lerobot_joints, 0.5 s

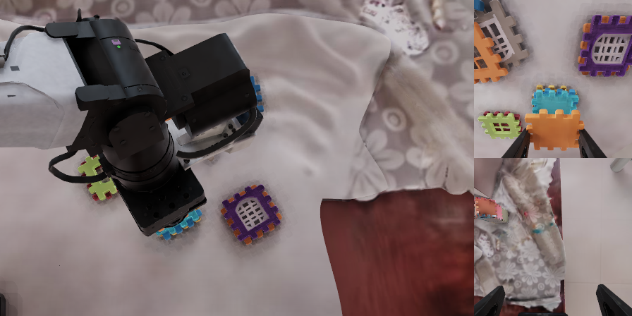R joints -12 76 98 -85 -7 -11, 270 -438 310, 45 2 -89, 1 -100 -2, 95. L joints -69 101 66 -58 1 -4, 102 124 53, -3 5 -100, -91 -42 1, 50. Camera -118 13 711, 36 4 -93, -11 -99 -9
{"right_j1.pos": -12.2, "right_j2.pos": 76.4, "right_j3.pos": 97.7, "right_j4.pos": -85.1, "right_j5.pos": -6.9, "right_j6.pos": -11.5, "right_grip.pos": 100, "left_j1.pos": -69.1, "left_j2.pos": 101.2, "left_j3.pos": 66.2, "left_j4.pos": -57.9, "left_j5.pos": 0.8, "left_j6.pos": -4.4, "left_grip.pos": 53}

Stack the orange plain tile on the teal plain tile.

{"right_j1.pos": -12.2, "right_j2.pos": 76.4, "right_j3.pos": 97.7, "right_j4.pos": -85.1, "right_j5.pos": -6.9, "right_j6.pos": -11.5, "right_grip.pos": 100, "left_j1.pos": -70.4, "left_j2.pos": 99.2, "left_j3.pos": 65.0, "left_j4.pos": -57.1, "left_j5.pos": -1.1, "left_j6.pos": -3.4, "left_grip.pos": 42}
